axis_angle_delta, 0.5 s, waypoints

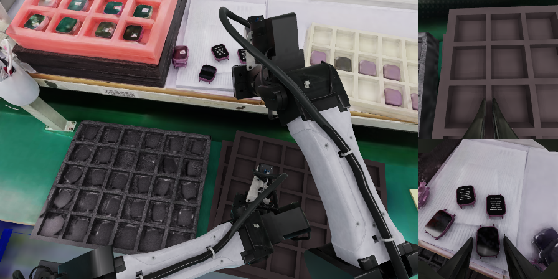R 526 -61 272, 66 21 -72, 31 -95 1, 50. L 294 -122 72, 58 -6 -82, -12 -99 -1, 9. Camera 170 -23 699, 40 6 -92, 14 -99 0

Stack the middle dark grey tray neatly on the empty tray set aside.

right position: -3.8 -1.3 4.4; rotation: 0.38 -0.90 0.22 4.7; gripper: 5.0
left position: -0.2 3.6 3.8; rotation: -0.86 0.03 0.50 1.0; gripper: 0.0
